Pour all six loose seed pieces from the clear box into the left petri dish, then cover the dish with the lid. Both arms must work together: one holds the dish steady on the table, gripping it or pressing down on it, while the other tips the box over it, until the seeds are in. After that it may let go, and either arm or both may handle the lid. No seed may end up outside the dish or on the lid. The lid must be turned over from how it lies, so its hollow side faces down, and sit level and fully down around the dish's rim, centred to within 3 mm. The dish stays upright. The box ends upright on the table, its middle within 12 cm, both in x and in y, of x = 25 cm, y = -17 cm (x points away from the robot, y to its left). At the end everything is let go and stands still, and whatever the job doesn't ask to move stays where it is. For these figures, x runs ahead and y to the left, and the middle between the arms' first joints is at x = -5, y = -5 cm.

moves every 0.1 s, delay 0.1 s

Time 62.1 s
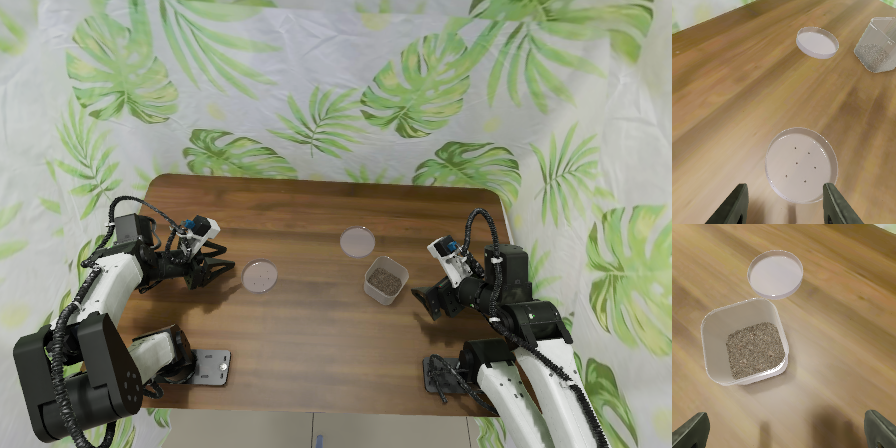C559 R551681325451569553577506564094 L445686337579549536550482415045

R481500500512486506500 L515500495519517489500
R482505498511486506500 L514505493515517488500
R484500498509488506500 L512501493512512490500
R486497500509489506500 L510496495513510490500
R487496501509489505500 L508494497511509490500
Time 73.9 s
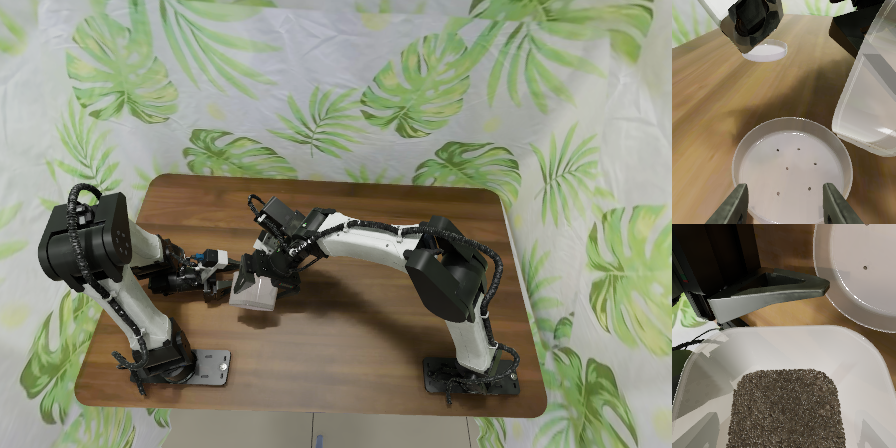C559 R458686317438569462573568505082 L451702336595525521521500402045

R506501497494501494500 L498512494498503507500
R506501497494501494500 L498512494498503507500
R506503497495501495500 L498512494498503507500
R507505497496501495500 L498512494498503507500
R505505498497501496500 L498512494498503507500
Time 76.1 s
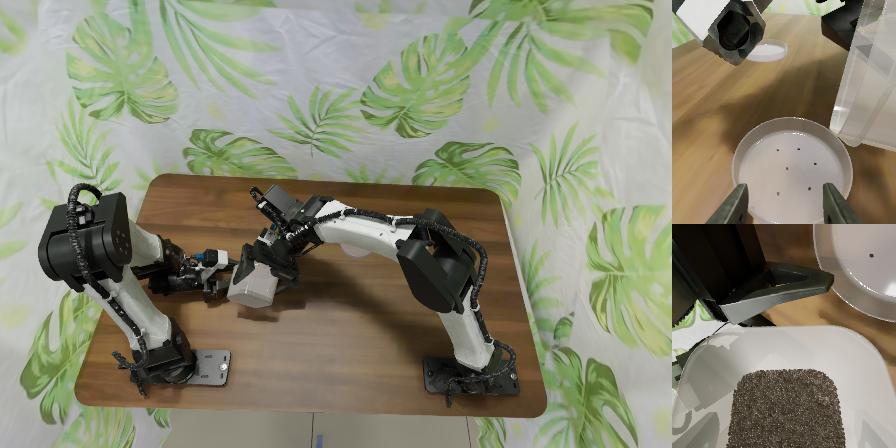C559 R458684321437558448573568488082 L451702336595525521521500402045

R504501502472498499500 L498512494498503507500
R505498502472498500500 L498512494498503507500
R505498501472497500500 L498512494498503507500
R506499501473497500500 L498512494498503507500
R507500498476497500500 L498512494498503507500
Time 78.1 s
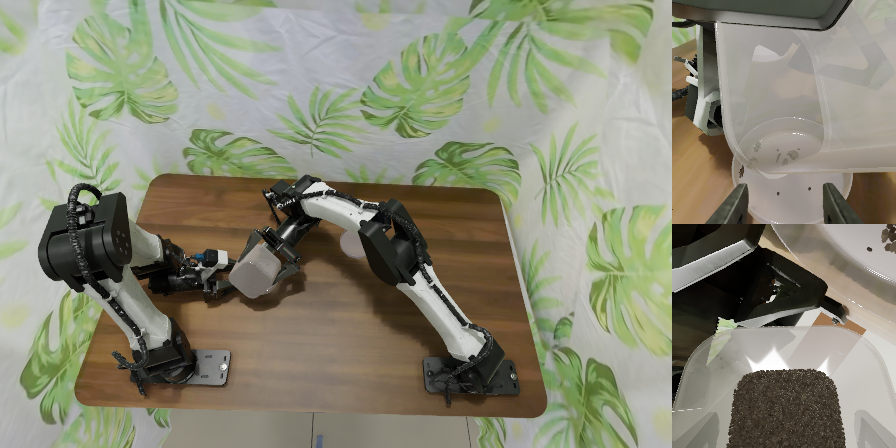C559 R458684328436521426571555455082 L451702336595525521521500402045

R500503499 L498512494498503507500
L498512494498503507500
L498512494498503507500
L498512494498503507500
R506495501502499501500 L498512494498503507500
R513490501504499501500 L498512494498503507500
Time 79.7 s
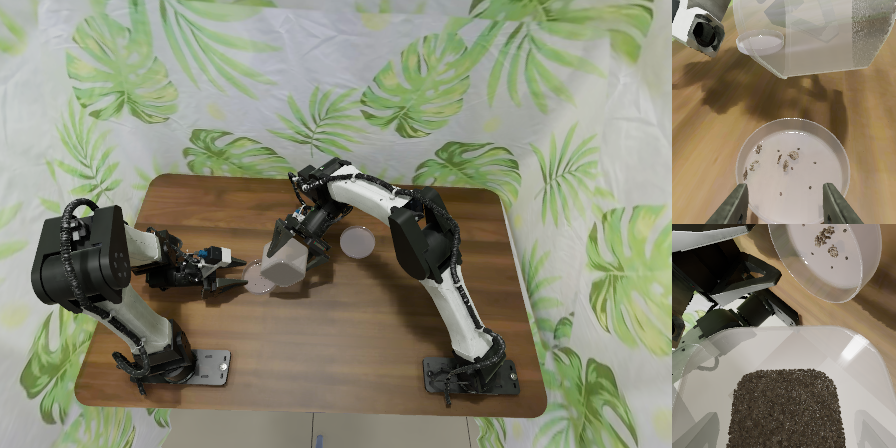C559 R477681334439545435567573488082 L451697336591538518517505402045

R539486528540492510500 L519480512493498513500
R539486532540492511500 L522481516494496513500
R528487524533493508500 L515483517497495509500
R528488525532493508500 L518481520499495508500
R530490526533493507500 L522480523501495510500
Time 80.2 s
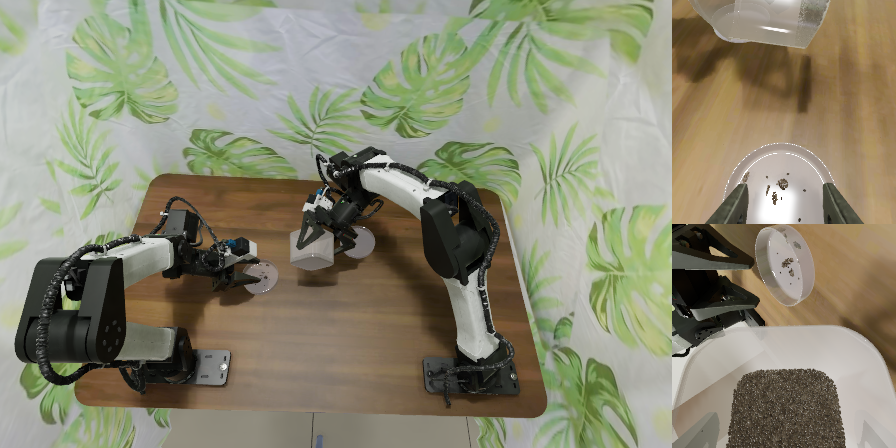C559 R492682342438559448560578516082 L460696335580559509515495401045

R526489522529494506500 L522476522504497507500
R530488527532494507500 L525474523506497507500
R532488530534494507500 L528475523505496508500
R528489525530494506500 L527475520506498506500
R530490529532494506500 L531475522506498507500
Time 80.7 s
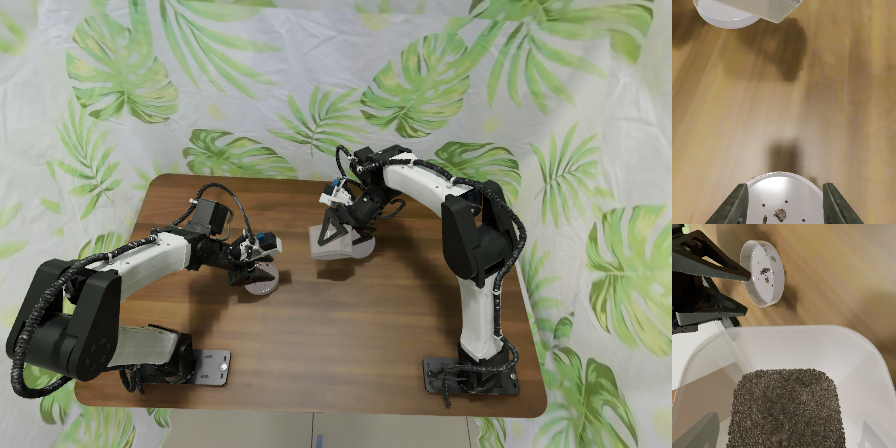C559 R504683348436565459555576535082 L470695337568573507514497401045

R532491531534493506500 L533478523504497508500
R528491527531494505500 L531479521504498506500
R530490530532494505500 L532482518502498507500
R531491532534493505500 L532485515500497510500
R527491528531494504500 L529485513500498508500
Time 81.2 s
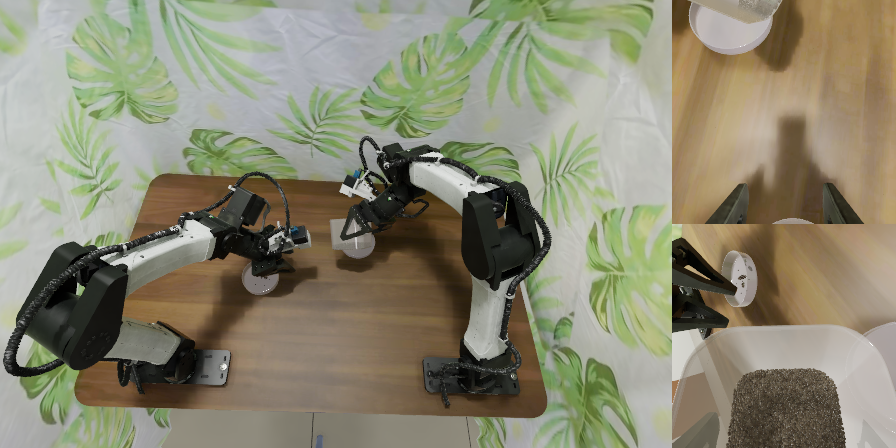C559 R514685354433568470548570552082 L480693341558581508513501401045

R530491531533494504500 L533485512500498509500
R532491532536494504500 L532488512499498511500
R525489528531494503500 L527488511499498508500
R528489531533494503500 L529488510499499508500
R529491533536494503500 L528490509498498511500
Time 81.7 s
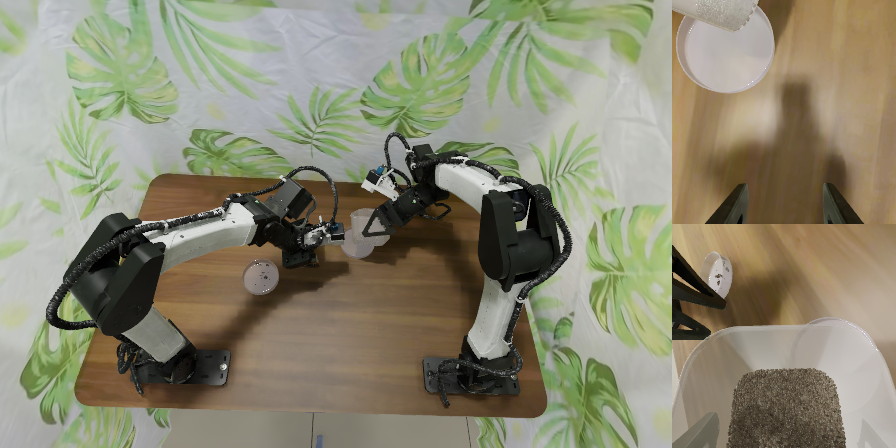C559 R525687361429569484542559568082 L492693344544589507512502401045

R523490526531495502500 L524490509498499508500
R527490530533495503500 L527491506498500509500
R527490534536494504500 L524493505497499512500
R529492534539493505500 L529496508496499515500
R531492535540493506500 L529498505496500516500
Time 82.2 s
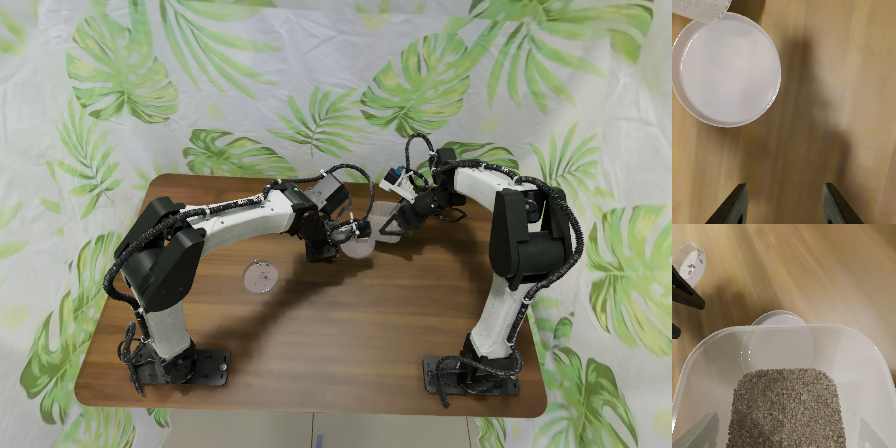C559 R537693368427568499538542582082 L505694348528596506510503401045

R527493533542493506500 L522500504495500517500
R523495530542492506500 L517502504495499518500
R514491524534493504500 L508499502495499513500
R510492523528494502500 L502497499496499510500
R508495521522496501500 L498495496496499509500
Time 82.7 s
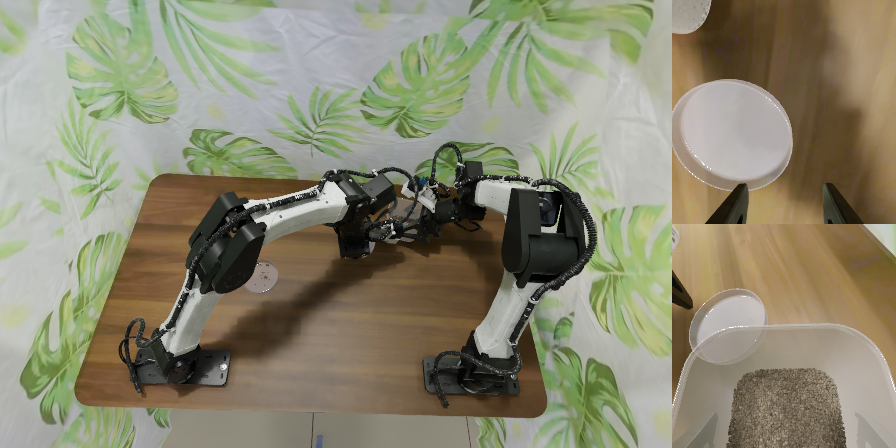C559 R546697373422561515530515594082 L514699350508600504509503400045

R508502516517497501500 L502493499496499506500
R509506514513498501500 L505495499497500505500
R508506512511499500500 L502495498496500504500
R507504512510499500500 L502495498497500503500
R506501511510499500500 L502494498497499503500
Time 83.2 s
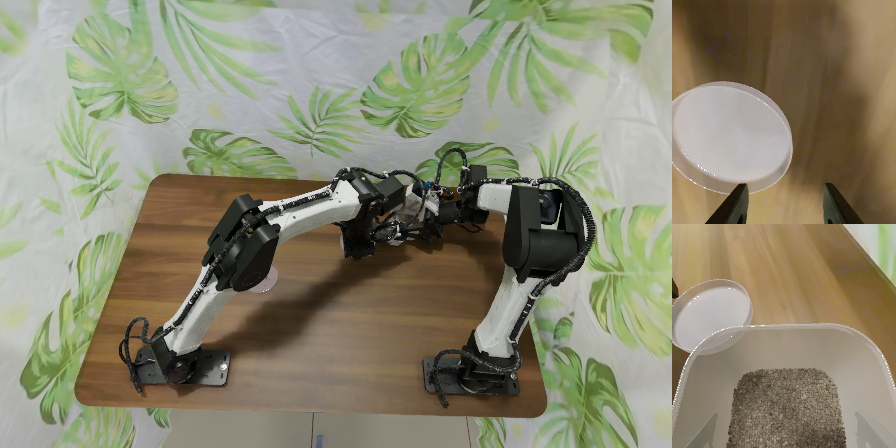C559 R549700374421559518529510595082 L516700351502600502508502400045

R506501512509499500500 L503493498497499502500
R506502511509499500500 L504494498497500502500
R506502511508500499500 L502494497497500502500
R505502510508500498500 L501493497497500501500
R505502509506500497500 L500493497
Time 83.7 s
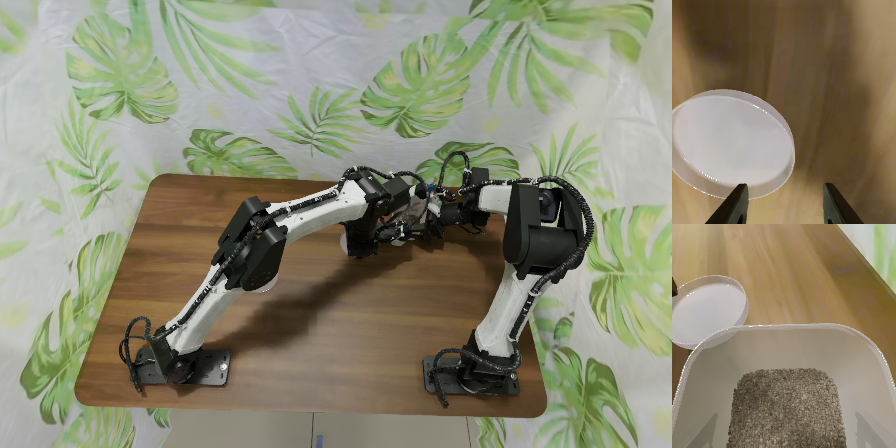C559 R550701376419556519528506596082 L517700351499600502508502400045

R505502508506500497500 L500492497
R505501508505501497500 L501492498
R505501508505501497500 L501492498
R505501508505501497500 L501494498
R505501507504501497500 L500497498
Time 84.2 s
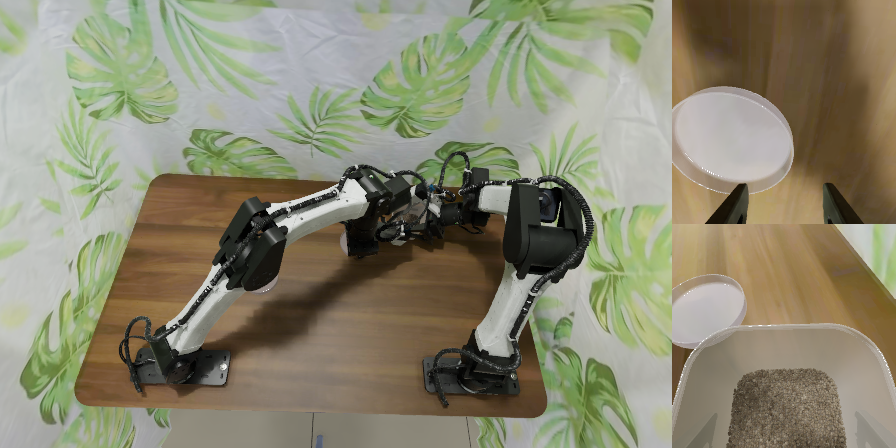C559 R550701376419556520527504596082 L517699351499600502508502400045

R504501505503501498500 L500499498
R503501504
R502501502 L502499499
hold
hold
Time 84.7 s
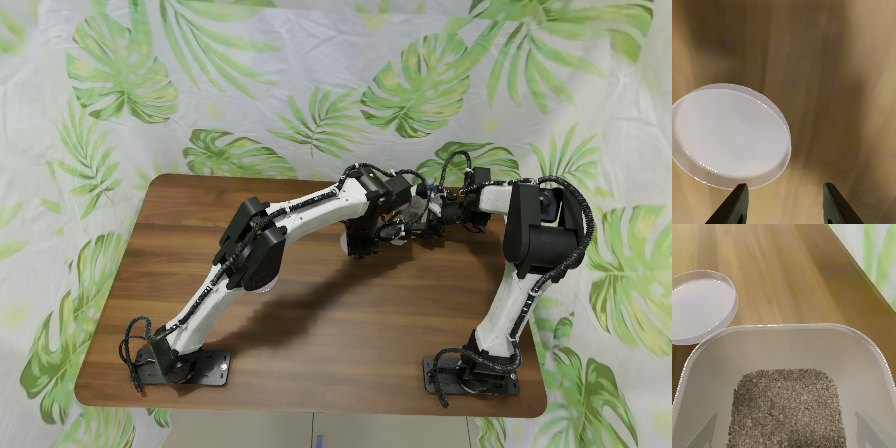C559 R551702377420556522528502596082 L517698351498600500508501400045

hold
hold
hold
hold
R500500500500500499514 L500500501500500500482
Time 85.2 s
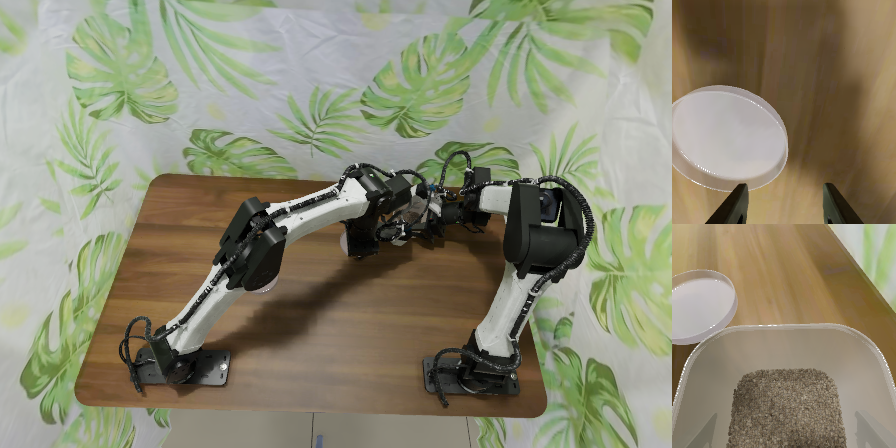C559 R551702377420556522528502596084 L517698350499600500508500400041

R500500500500500499513 L500500501500500500482
R500500500500500500509 L500500501500500500490
hold
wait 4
R507497492499498501500 L503503501501500499500
R514495484498496501500 L506506502
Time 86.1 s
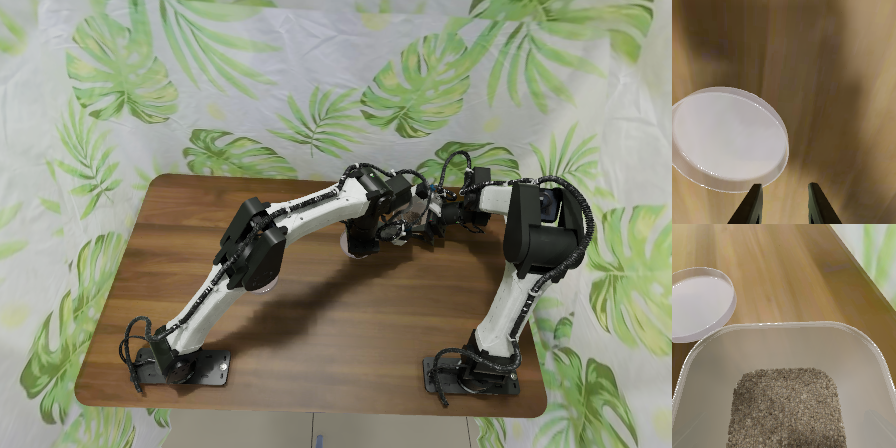C559 R551702377421557523528501596093 L517698350499600500508500400028

R524487480496496502500 L508511502
R529478478496497502500 L509515504502499498500
R520477485497497503500 L508511504502499497500
R515470490499498503500 L508510504503500497500
R510464493500498503500 L506512502502500498500
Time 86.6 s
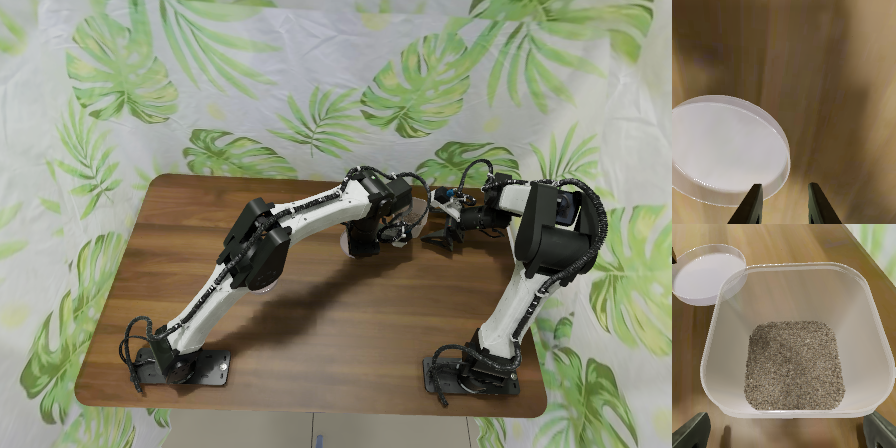C559 R563701372421558520528504596093 L518701351499600500509500400028

R510461496 L505515501
R507464498 L504513501
R504464499 L503514500
R500464499502500502500 L503513500
R500463501503500502500 L503512499
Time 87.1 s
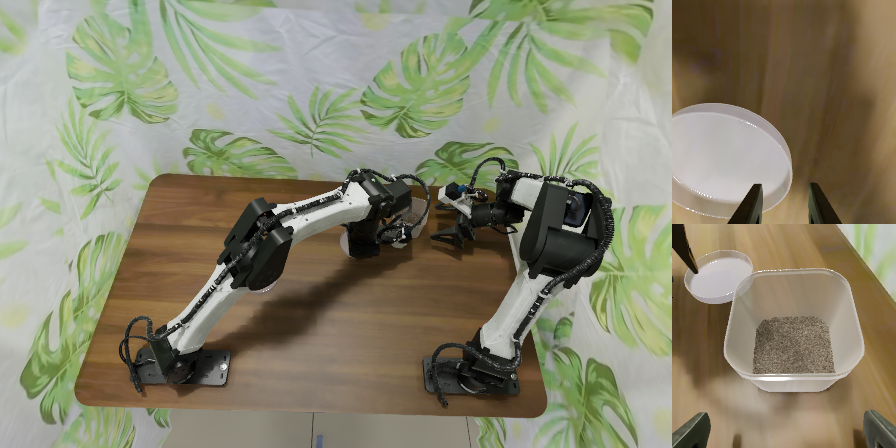C559 R567695371421558519527505596093 L518704351498600499509499400028

R501464502503501501500 L504510500
R501466503503501501500 L504509500501500499500
R500468502503501501500 L504507501
R500469501 L504507501
R501469502 L504507500
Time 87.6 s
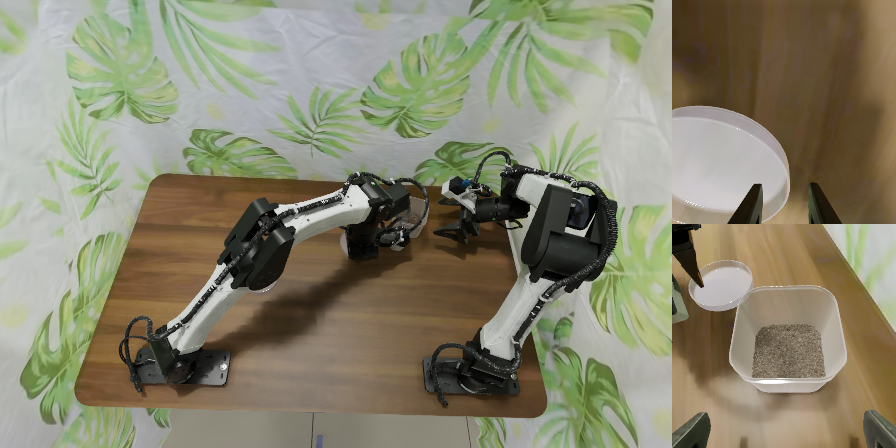C559 R567691372421558520527503596093 L517706350497600499509499400028

R501470502 L504507500
R500473501 L504507500
R498476499 L504507500
R498477499 L504507500
R498477499503500501500 L504506500
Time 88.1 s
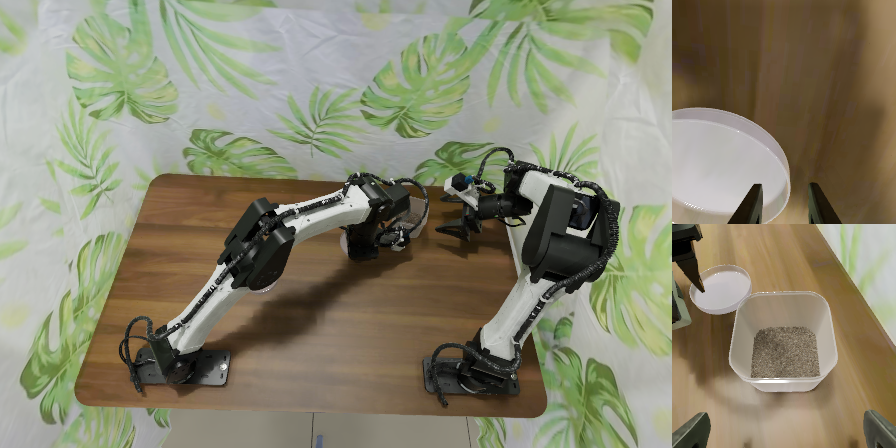C559 R568688373421558521528504596093 L518706351498600499509499400028

R498480500503500501500 L503505500
R498486500 L503502500
R498494500 L503500500
hold
hold
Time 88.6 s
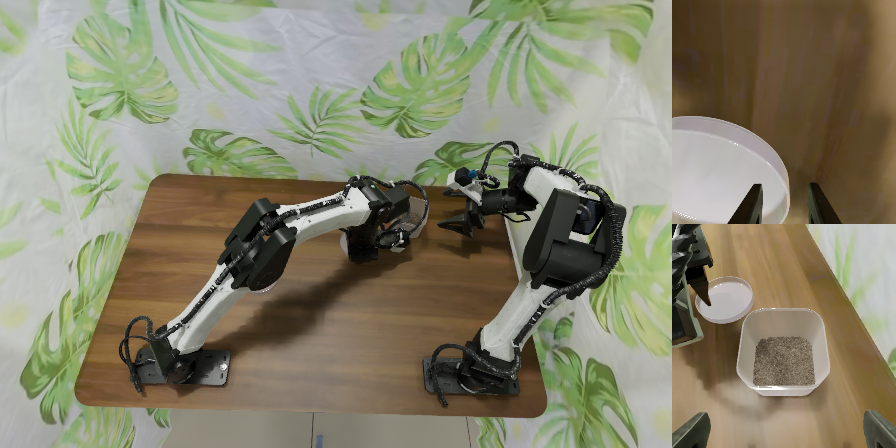C559 R568683373421557522528501596093 L518708350498600499509499400028

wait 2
R500502500
R500502500
R500502500
R500502500
R500502500
R500502500
R500498500497501502500 L499500500500500500494
R499493500494502504500 L499500500500500500494
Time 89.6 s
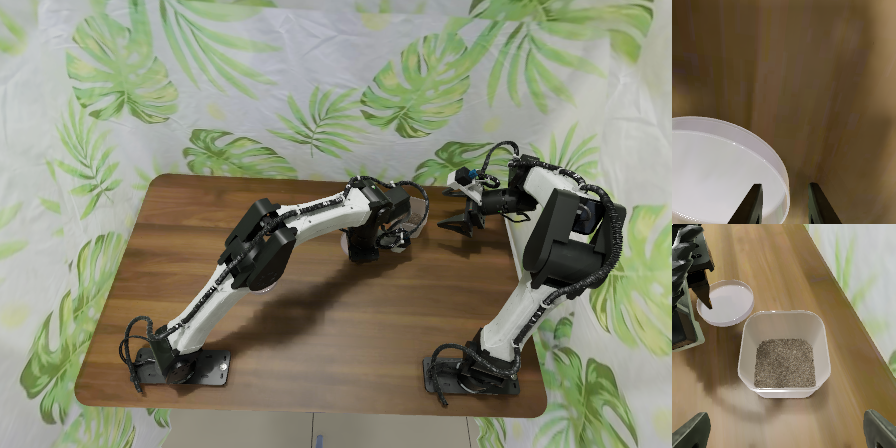C559 R568682373421557522528502596093 L518708351498600500509500400024

R497489498489503507500 L499500500500500500488
R495486497485505509500 L500500499499500500488
R492489493480506511500 L499500498499500500490
R490492490477506512500 L499500498499500500493
R486493489475506512500 L498500499499500500494
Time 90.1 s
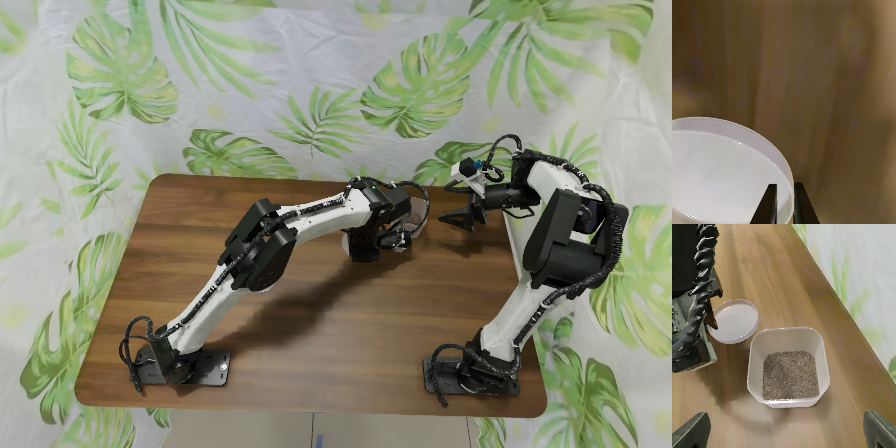C559 R566676372417552520532515594093 L519708350499600500509501400005

R483493488475506513500 L498500501499500501495
R481493488475507513500 L498487502500499498500
R477493488476506513500 L499475502501499496500
R475493488476506512500 L505465504503498488500
R474493487475506512500 L512454507505496481504
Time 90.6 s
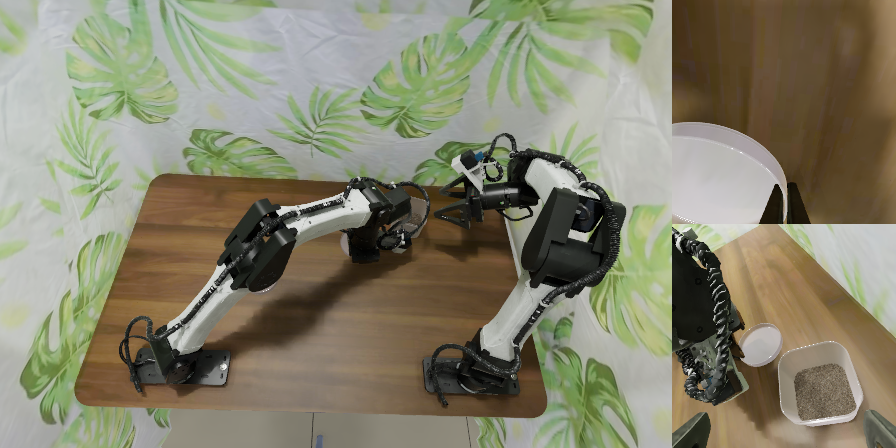C559 R560672370411544515534540585093 L518707348500600499509499400003

R474493484475506512500 L517446511508495474500
R473491483476506512500 L521441517511494468500
R472488483478506512500 L518444518512493466500
R472486485480506511500 L516447517512493466500
R473486489482506511500 L517449517513494465500
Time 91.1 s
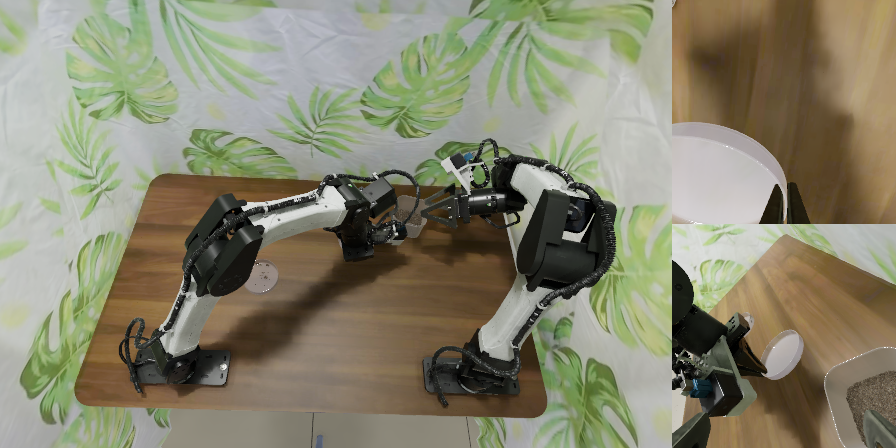C559 R551670365407535511532564570093 L517696347524597504514500401003

R473488491483507511500 L518448517514494464500
R473489492483507511500 L518446518514494464500
R473488494483507511500 L518443520515494463500
R473485497484506511500 L518441520515494462500
R473484498484506511500 L516440519515494462500
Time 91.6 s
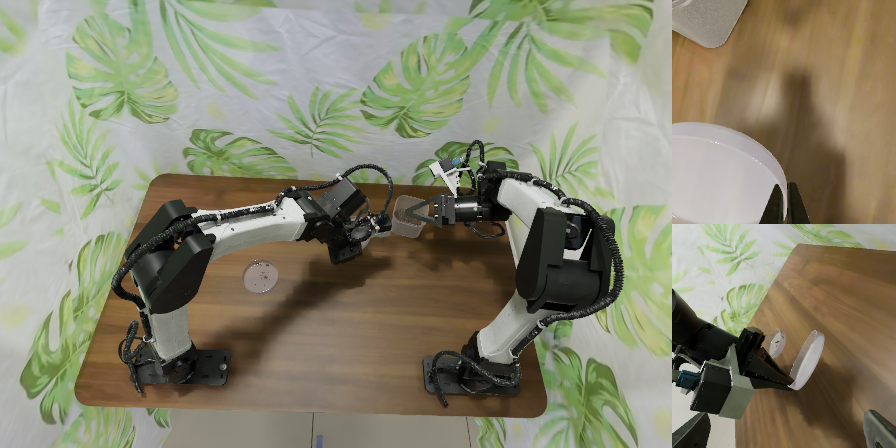C559 R540666359404524512527583548093 L516689346554583515523502403003

R474483498484506511500 L516438519515494461500
R475483498485506511500 L516435519516494461500
R477483498486507511500 L514433518516494460500
R477482498487507511500 L513430517517494460500
R479485498488507511500 L511429517517494460500
